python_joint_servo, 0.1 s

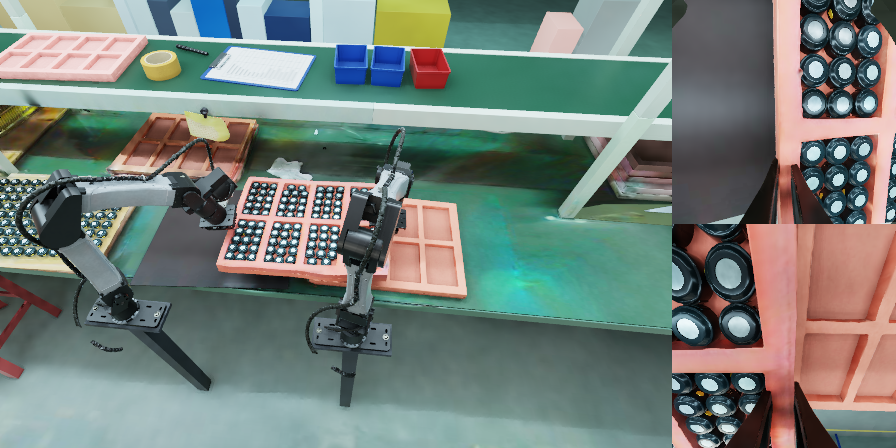R joints -16 92 67 -62 -2 -16, 281 -382 102, 7 2 -100, 1 -100 -2, 21. L joints -45 92 63 -41 -7 -46, 267 77 100, 32 -15 -93, 2 -99 17, 14. Camera -357 -301 928, 62 6 -78, 10 -99 0
right.servo_j([-0.272, 1.600, 1.166, -1.076, -0.039, -0.275])
right.gripper.move(0.021)
left.servo_j([-0.778, 1.607, 1.093, -0.711, -0.118, -0.809])
left.gripper.move(0.014)

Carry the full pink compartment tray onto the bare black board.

right.servo_j([-0.159, 1.516, 1.160, -1.025, -0.037, -0.161])
right.gripper.move(0.000)
left.servo_j([-0.669, 1.448, 1.012, -0.638, -0.094, -0.728])
left.gripper.move(0.000)
